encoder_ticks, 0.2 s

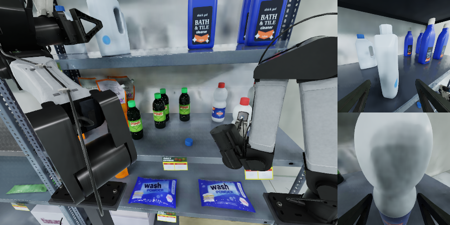R joints 61 109 14 62 83 34, 254 -193 81, 92 -39 -6, -39 -92 -2, 91. L joints 57 31 46 36 80 -49, 184 287 468, 88 -45 13, -45 -89 -1, 91. Camera -255 11 420, 89 13 -45, 12 -99 -5
2746,3285,2208,2752,2993,2430,91,2691,2404,2572,2452,2956,1486,91

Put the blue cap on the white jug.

2770,3281,2193,2740,2985,2436,92,2695,2409,2562,2474,2964,1471,92
